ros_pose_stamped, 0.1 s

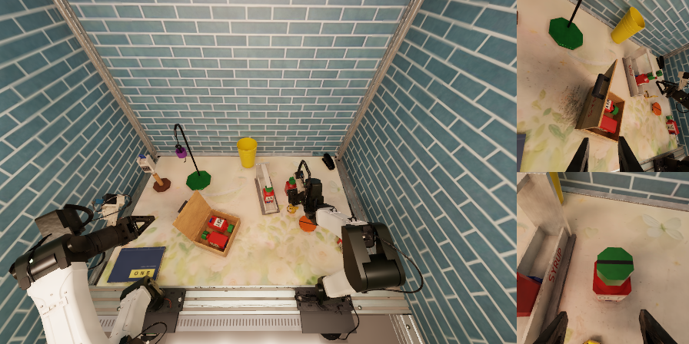R 418 -241 100, 79 20 -58, 25 -97 1, 68. L 186 284 271, 70 -42 -57, -2 -81 58, 27. Camera -58 -60 801, 64 -1 -77, -1 -100 1
right_pose: {position: {x: 0.4179, y: -0.2415, z: 0.1001}, orientation: {x: -0.881, y: -0.112, z: -0.457, w: 0.055}}
right_gripper: {position: 0.0680}
left_pose: {position: {x: 0.1862, y: 0.2835, z: 0.2709}, orientation: {x: 0.879, y: 0.109, z: 0.365, w: 0.286}}
left_gripper: {position: 0.0266}

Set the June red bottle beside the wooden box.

right_pose: {position: {x: 0.3722, y: -0.2263, z: 0.0942}, orientation: {x: -0.894, y: -0.096, z: -0.435, w: 0.050}}
right_gripper: {position: 0.0676}
left_gripper: {position: 0.0262}
